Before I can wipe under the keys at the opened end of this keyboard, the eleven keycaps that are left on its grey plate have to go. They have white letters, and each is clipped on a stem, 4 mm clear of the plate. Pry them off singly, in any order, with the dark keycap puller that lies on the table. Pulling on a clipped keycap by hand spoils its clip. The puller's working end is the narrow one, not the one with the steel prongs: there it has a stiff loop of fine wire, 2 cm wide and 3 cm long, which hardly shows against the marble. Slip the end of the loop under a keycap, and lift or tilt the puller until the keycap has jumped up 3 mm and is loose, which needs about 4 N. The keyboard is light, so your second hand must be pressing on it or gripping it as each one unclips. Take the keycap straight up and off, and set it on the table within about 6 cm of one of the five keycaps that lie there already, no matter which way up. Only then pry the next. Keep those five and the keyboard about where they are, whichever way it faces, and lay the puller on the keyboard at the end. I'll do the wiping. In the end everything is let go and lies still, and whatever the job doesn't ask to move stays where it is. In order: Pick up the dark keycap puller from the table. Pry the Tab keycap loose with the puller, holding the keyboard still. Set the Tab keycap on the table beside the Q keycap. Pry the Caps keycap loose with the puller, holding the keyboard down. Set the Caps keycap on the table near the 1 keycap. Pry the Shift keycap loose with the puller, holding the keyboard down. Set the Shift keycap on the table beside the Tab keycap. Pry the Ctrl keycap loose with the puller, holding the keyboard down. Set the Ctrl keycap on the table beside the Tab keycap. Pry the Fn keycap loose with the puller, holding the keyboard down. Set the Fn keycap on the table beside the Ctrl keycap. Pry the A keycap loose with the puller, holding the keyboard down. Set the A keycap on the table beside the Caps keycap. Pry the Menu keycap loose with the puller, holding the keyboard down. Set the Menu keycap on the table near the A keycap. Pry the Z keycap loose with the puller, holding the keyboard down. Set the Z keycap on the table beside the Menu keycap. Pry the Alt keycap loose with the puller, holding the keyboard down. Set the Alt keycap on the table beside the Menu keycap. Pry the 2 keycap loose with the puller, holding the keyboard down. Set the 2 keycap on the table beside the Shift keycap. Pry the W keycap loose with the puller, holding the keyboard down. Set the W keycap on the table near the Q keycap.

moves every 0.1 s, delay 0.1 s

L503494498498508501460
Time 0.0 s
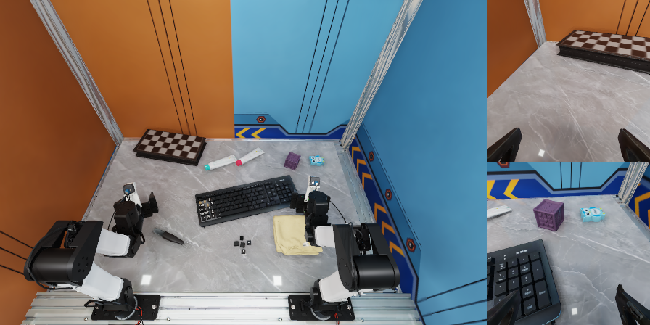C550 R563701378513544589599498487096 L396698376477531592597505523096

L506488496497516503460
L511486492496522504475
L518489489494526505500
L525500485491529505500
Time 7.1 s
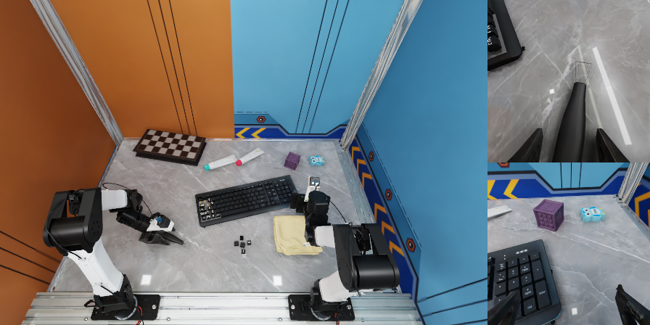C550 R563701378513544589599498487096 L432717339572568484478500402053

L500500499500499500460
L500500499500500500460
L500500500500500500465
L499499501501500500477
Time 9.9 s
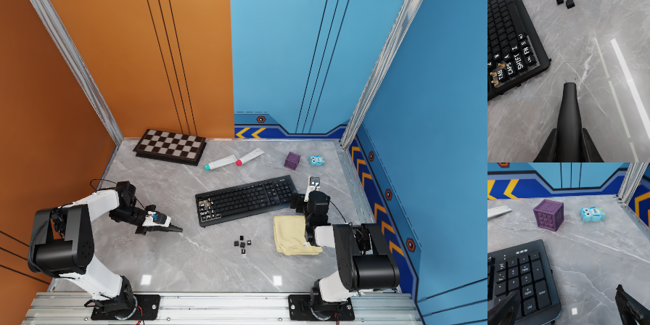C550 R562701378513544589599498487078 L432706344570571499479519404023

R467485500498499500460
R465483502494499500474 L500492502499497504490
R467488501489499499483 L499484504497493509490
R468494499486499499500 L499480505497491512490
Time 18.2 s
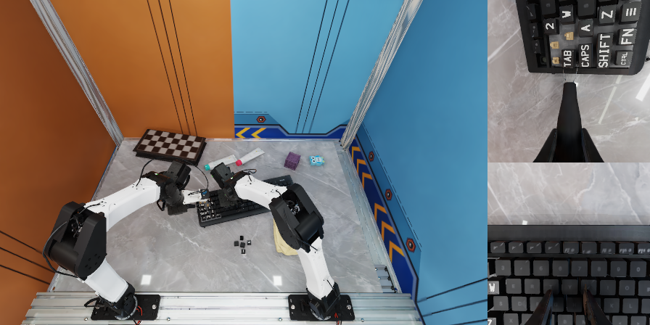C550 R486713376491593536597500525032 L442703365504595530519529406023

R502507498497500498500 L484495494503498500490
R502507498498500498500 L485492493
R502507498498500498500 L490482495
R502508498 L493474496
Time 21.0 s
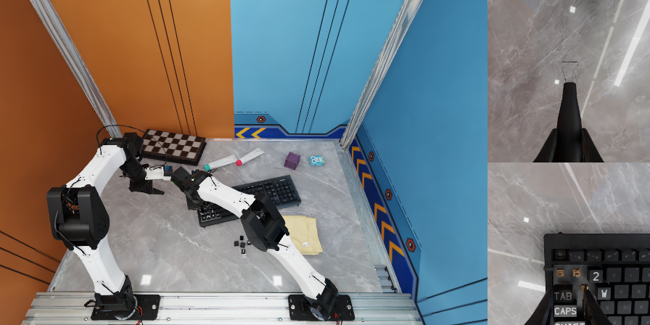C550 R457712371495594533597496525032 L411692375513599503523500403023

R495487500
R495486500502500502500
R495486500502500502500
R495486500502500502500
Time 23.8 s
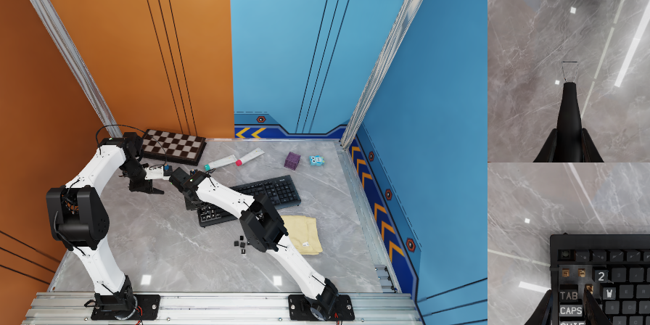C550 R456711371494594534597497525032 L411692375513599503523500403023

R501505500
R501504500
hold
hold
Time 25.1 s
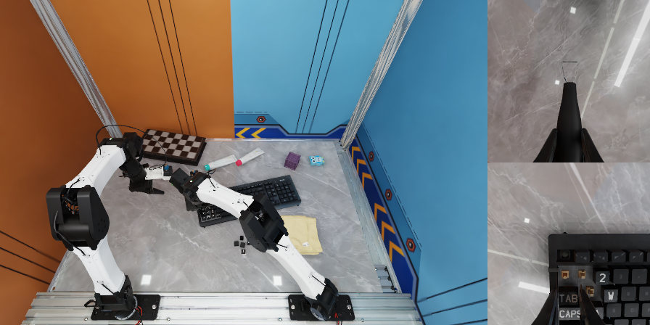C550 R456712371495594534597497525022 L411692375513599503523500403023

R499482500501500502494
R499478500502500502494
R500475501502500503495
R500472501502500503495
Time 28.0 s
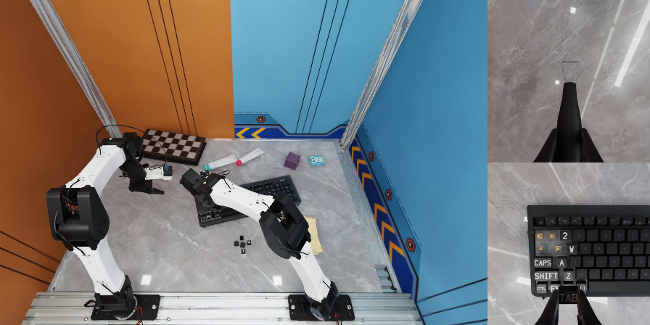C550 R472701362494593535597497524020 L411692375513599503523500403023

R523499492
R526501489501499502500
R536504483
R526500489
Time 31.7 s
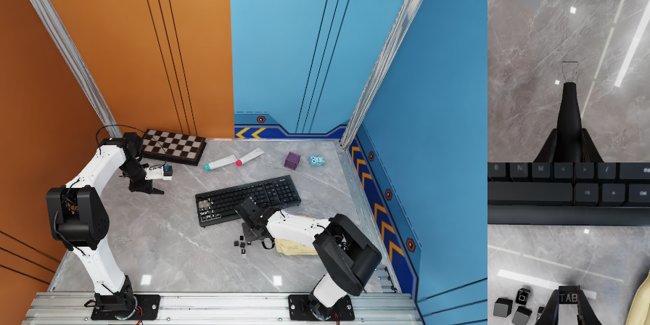C550 R509715344493593536597497526025 L411692375513599503523500403023

R497482504505500505511
R495467506509500508500
R492453508513500511500
R493460507511500509500
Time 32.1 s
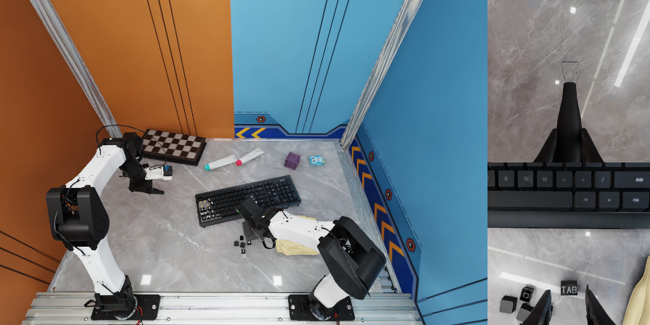C550 R508708345488590541597502526035 L411692375513599503523500403023

R492464510505500504500
R491465514500500500500
R491468514
R486476521497500498500
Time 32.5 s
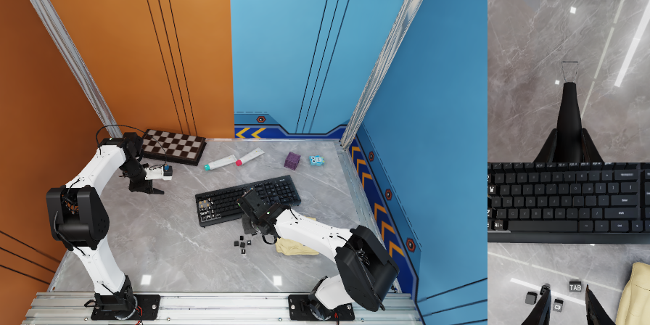C550 R505697350483587546597505526035 L411692375513599503523500403023

R485489523493500495500
R483495525492500494500
R481498527493499495500
R481501527492499495500
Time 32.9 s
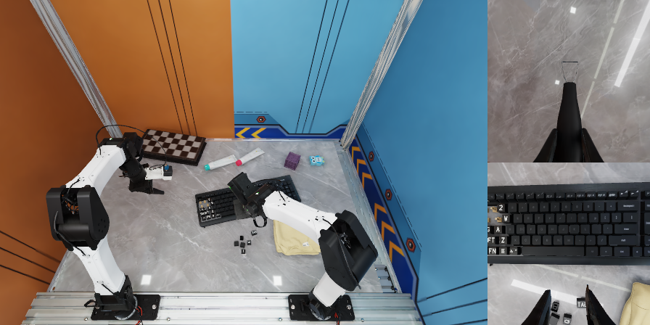C550 R499695359487590541597502525035 L411692375513599503523500403023

R482503525493499495500
R482510526492499495500
R483514524492499495500
R484514522492500495500
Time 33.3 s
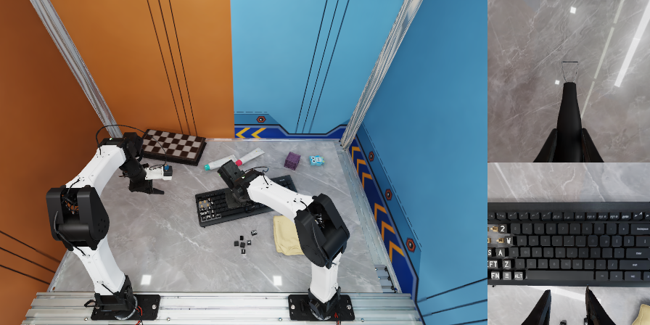C550 R492699369491593535597500525035 L411692375513599503523500403023

R487520518494500496500
R490524513495500497500
R495522506497500498500 L514499495
R497517504 L528499490
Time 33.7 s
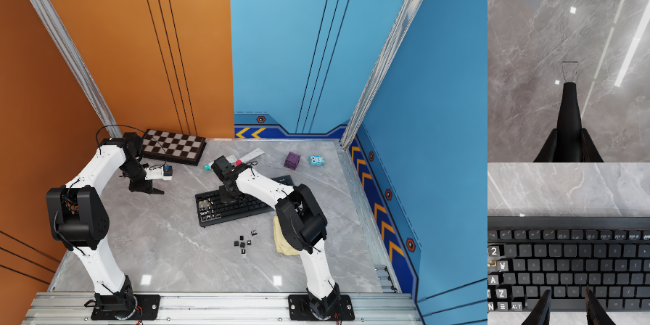C550 R488707374495596529597497525035 L411692375513599503523500403023

R497507503 L529498490
R497505503 L534497490
R499508501 L534497490502496500490
R500510500 L534499489502496501490
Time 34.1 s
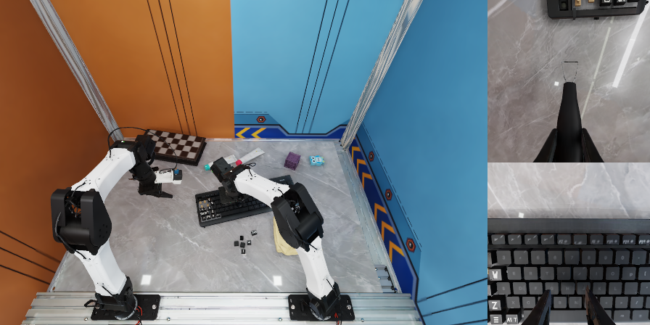C550 R488709375494595530597498525035 L422692371513599502521499402023

R501511499 L535502489502496501490
R500510499 L532505491502496500490
R500510499 L526506492501495500490
R500509500 L521505495502495500490
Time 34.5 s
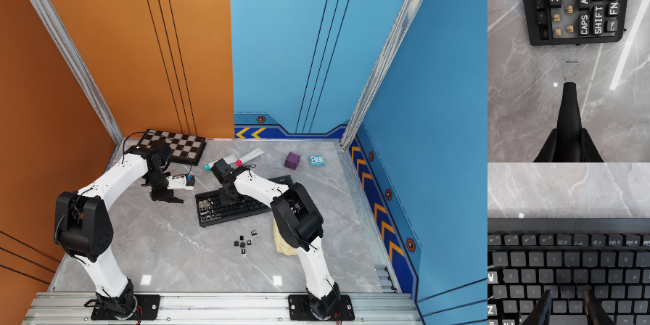C550 R488710375494595530597498525035 L434694365512599501520498402023

R500508499 L514502498502496500490
R501508499 L510504499503496500490
R501509499 L506505500502496500490
R501509499 L505507499502497500490
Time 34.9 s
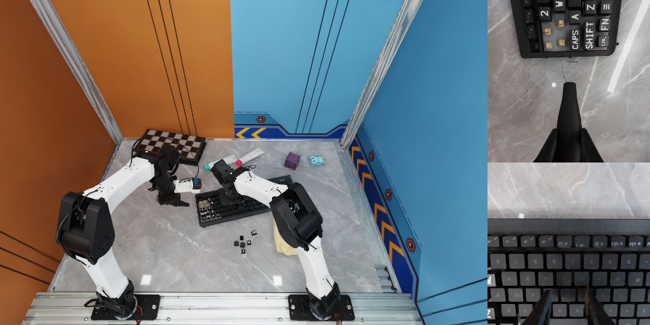C550 R488711375494595530597498525035 L438697364511599501522499402023

R501509499 L505506501502498499490
R501508498 L505506501502498499490
R501508498 L505505501503498499490
R501508499 L506505500503499499490
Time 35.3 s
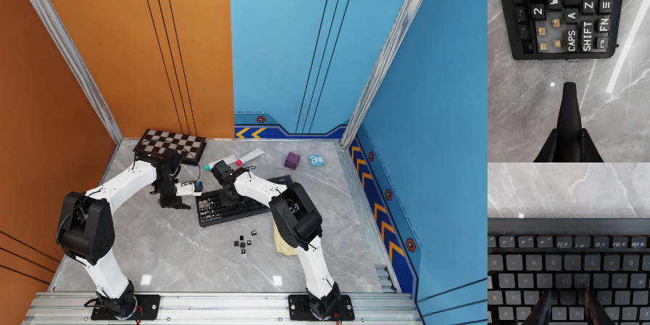C550 R488712375494595530597498525035 L438699363511599501523498403023

R501507499 L506503501
R501507499 L504500503
R501507498 L503498504
R501507498 L502498503
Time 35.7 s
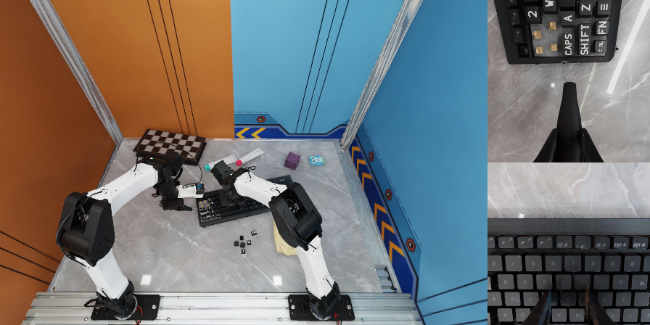C550 R487713375494595530597498525035 L439701362512599502523499403023

R501507498 L501498502
R501507498 L501498502
R501506498 L501498501
R501506498 L501498501
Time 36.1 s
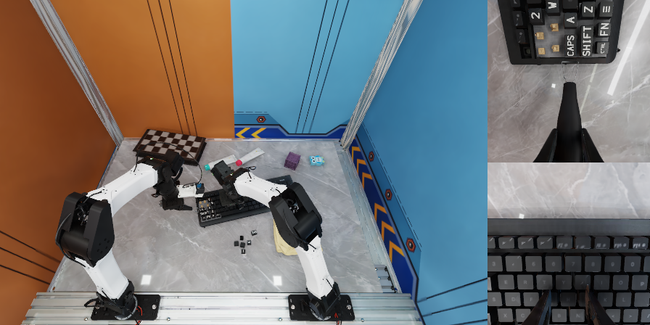C550 R487713375494595531597498525035 L440700363512599503523500403023

R501506498
R501506498
R501506498
R501506498
R501506498
R501506498
R501506498
R501506499 L500502501
R500506500 L500504501499500501490
R500506500 L500506501
R500506500 L500507501
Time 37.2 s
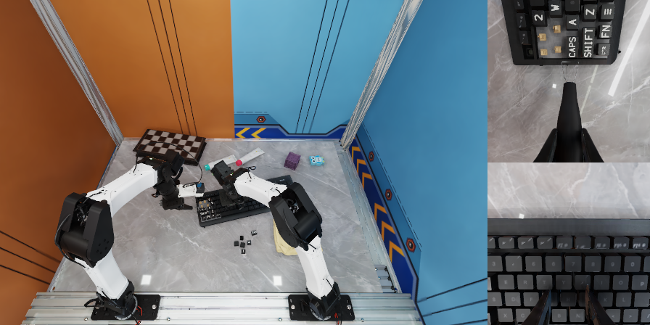C550 R487713375494595531597498525036 L440700363512599504524501403023

R500506500 L501509501498500501490
R500506500 L501510501497500501490
R500506500 L502511500497500501490
R500506500 L502512501497500501490
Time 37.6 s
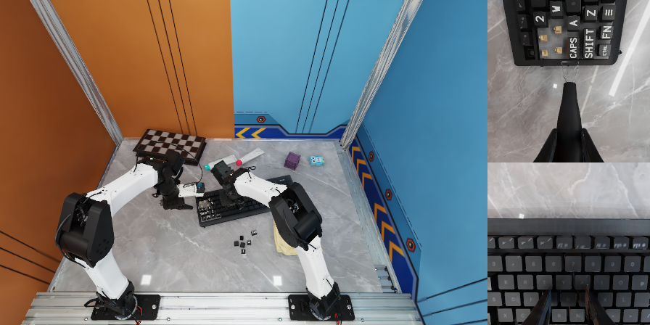C550 R487713375494595531597498525036 L440700363512599504524502403023

R500506500 L503512501497500501490
R500505500 L503513501497501501490
R500505500 L503512502
R500506500 L503511502
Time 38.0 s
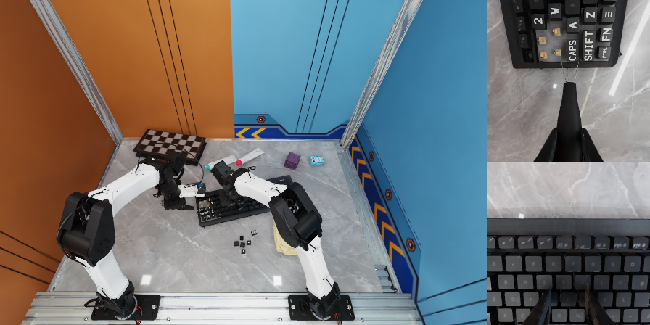C550 R487713375494595531597498525036 L441701363512599504523501403023

R500506500 L503511502
R500506500 L504509502
R500506500 L503508502
R500506500 L503508502
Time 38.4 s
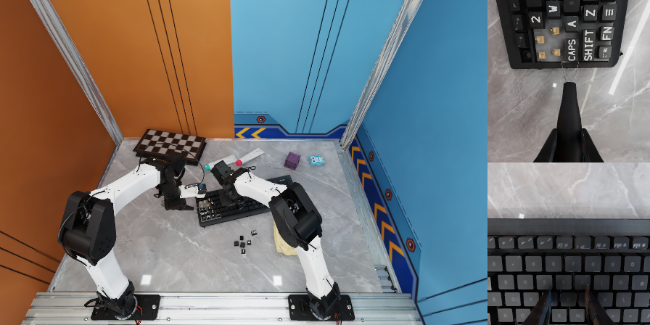C550 R487713375494595531597498525036 L441702363511599504523501403023

R500505500 L503508502
R500506500 L503508502
R500506500 L503506502
R500506500 L503502502
R500506500
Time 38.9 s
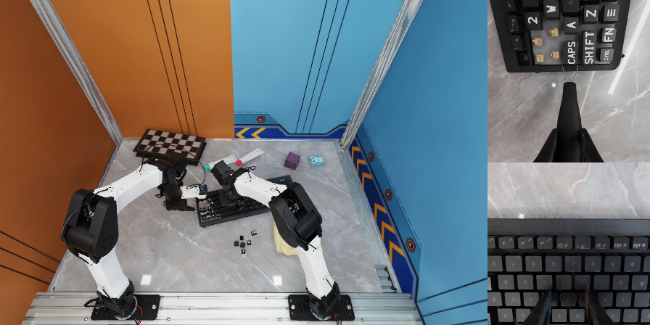C550 R487713375494595531597498525036 L441704364511599502522500403023

R500505500
R500506500
R500506500
R500506500
R500506500
R500506500
R500507500 L501500497506500501490
R500508500 L502500495512500502490
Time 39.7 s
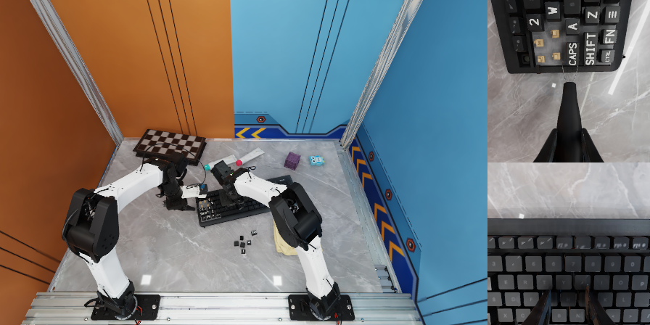C550 R487713375494595531597498525036 L442704364511599502523500403023

R500508500 L503501491518500504490
R500508500 L503500491522501506490
R500508500 L501500492523500507490
R501508500 L500501492523500507490
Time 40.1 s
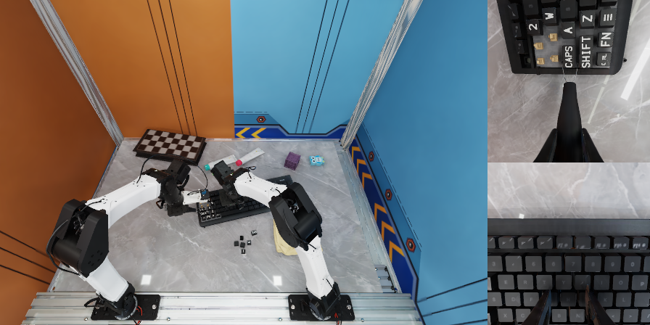C550 R487713375494595531597498525036 L443703361507597521522519404023

R501508500 L493500493517500505490
R500508500 L485498494510500503490
R500508500 L483495495504500502490
R500508500 L484492494502500502490
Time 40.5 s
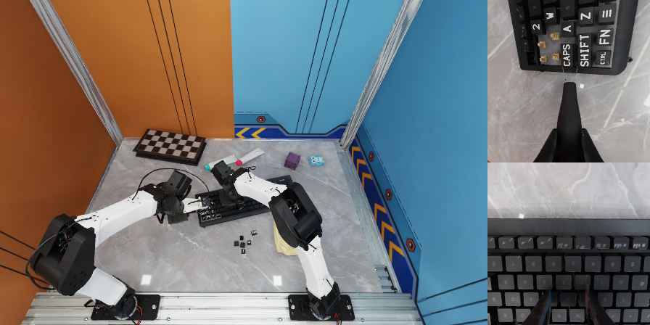C550 R487713375494595531597498525036 L442703359504594533521532408023

R501508500 L489483496
R500508500 L494475497
R499493502501500501500 L490471494499501500490
R497478504504499504500 L484468491497501499490
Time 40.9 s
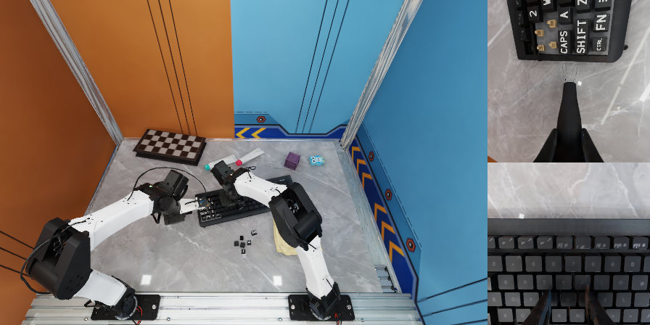C550 R487713375494595531597498525036 L440700358503595531522530407023

R496464506507499506500 L477471485493501498490
R495461506508499506500 L480478484493502498490
R485457502507500505500 L477485477490503497490
R475452499506500505500 L473490470488503496490
